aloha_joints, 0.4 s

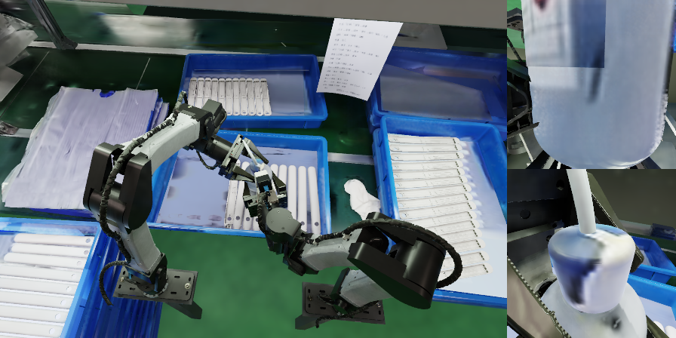R joints 62 84 16 64 42 -4, 260 -4 203, 94 33 -5, 34 -94 11, 70. L joints -18 100 76 -64 74 -86, 256 -2 253, -29 -92 -27, 94 -32 11, 56. Camera -130 -13 874, 53 3 -85, 9 -100 2
[-0.313, 1.749, 1.334, -1.115, 1.291, -1.498, 0.60, 1.080, 1.471, 0.287, 1.118, 0.742, -0.072, 0.75]

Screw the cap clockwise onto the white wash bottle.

[-0.313, 1.749, 1.334, -1.123, 1.291, -1.498, 0.60, 1.080, 1.463, 0.282, 1.105, 0.741, -0.066, 0.31]
